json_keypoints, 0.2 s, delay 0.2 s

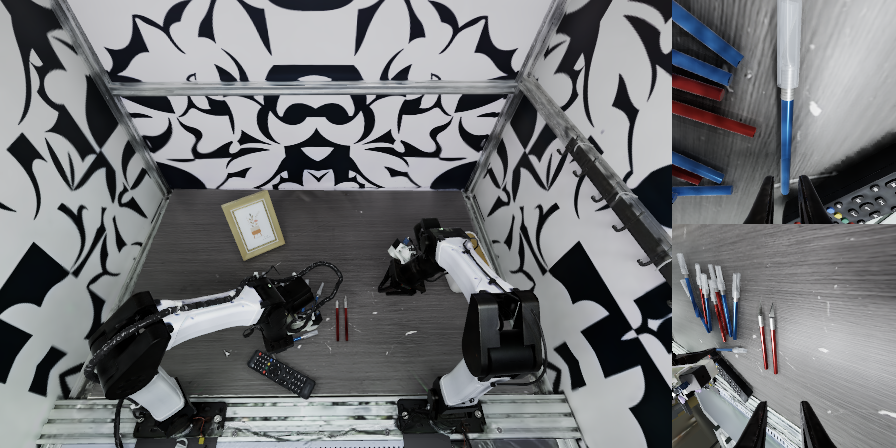R 274 -190 117, -3 58 -81, -3 -81 -58, 22. L 169 90 34, 0 2 -100, -94 -33 -1, 20. Camera -121 -45 885, 63 -2 -78, -2 -100 1
{"right": {"points": [277.2, -260.2, 214.6, 274.3, -172.9, 129.6, 273.2, -207.2, 104.9]}, "left": {"points": [169.7, 86.9, 154.2, 150.6, 83.2, 34.1, 188.3, 96.6, 34.4]}}

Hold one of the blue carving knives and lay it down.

{"right": {"points": [273.8, -259.5, 224.6, 273.8, -168.9, 143.2, 273.6, -202.5, 116.9]}, "left": {"points": [169.9, 88.5, 156.6, 149.7, 82.4, 36.7, 188.2, 96.0, 36.5]}}
